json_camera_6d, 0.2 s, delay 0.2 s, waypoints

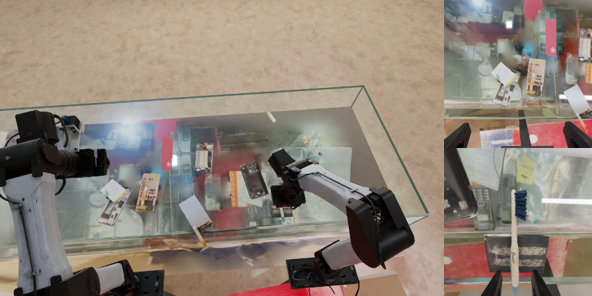R 212 193 916, 1 54 84, 100 -5 2, 31. L -355 46 705, -2 10 99, 100 -9 2, 95. Camera 923, -2 -54 -84
{"right": {"position": [0.212, 0.193, 0.916], "rotation": [-0.048, -0.843, 0.536, 0.999, -0.046, 0.017], "gripper": 0.031}, "left": {"position": [-0.355, 0.046, 0.705], "rotation": [-0.088, -0.991, 0.100, 0.996, -0.086, 0.024], "gripper": 0.095}}

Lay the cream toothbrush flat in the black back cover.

{"right": {"position": [0.209, 0.198, 0.935], "rotation": [-0.042, -0.843, 0.536, 0.999, -0.043, 0.012], "gripper": 0.031}, "left": {"position": [-0.355, 0.046, 0.705], "rotation": [-0.088, -0.991, 0.100, 0.996, -0.086, 0.024], "gripper": 0.095}}
